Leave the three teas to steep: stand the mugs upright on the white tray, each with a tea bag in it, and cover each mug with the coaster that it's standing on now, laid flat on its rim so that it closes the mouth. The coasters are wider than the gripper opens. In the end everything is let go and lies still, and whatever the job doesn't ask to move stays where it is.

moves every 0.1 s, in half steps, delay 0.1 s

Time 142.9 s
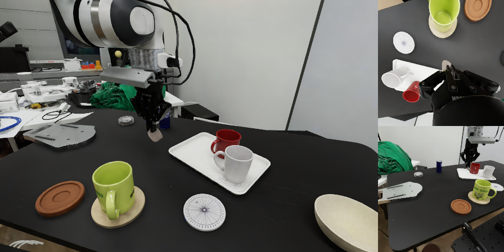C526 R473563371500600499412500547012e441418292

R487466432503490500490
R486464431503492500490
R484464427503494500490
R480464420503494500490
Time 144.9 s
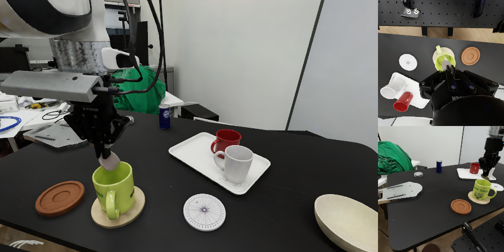C526 R455559332500600498402500518012e440408256

R523488508
R524486512504504501490
R524484512504504501490
R523486511
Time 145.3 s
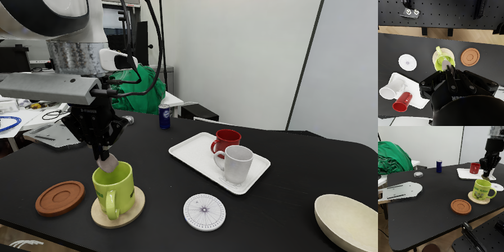C526 R455559332500600499402500518012e441408256

R519490510
R510494507
R504498504
hold
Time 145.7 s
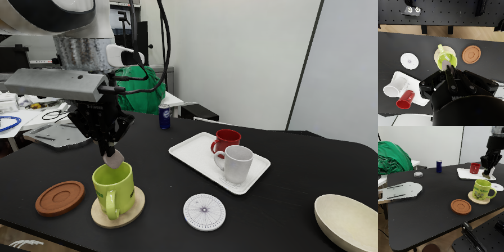C526 R458558333500600501402499520012e441408254

hold
hold
hold
hold
